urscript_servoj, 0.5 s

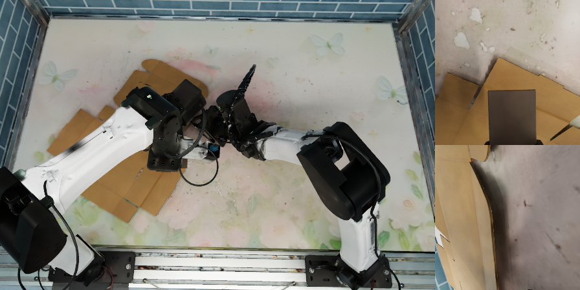R joints 40 122 66 17 -18 76, 377 70 19, 37 70 -61, -29 -53 -80, 22. L joints -39 98 80 -73 -1 53, 237 122 119, 0 3 -100, -100 -1 0, 28. Camera 0 9 839, 36 0 -93, 2 -100 0
servoj([0.6935, 2.1349, 1.1551, 0.2945, -0.3056, 1.3205]) # right
rq_move(194) # right
servoj([-0.6755, 1.7080, 1.4007, -1.2792, -0.0200, 0.9308]) # left
rq_move(178) # left

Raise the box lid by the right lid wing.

servoj([0.7211, 2.2199, 1.3129, 0.2099, -0.2726, 1.3377]) # right
rq_move(219) # right
rq_move(212) # left
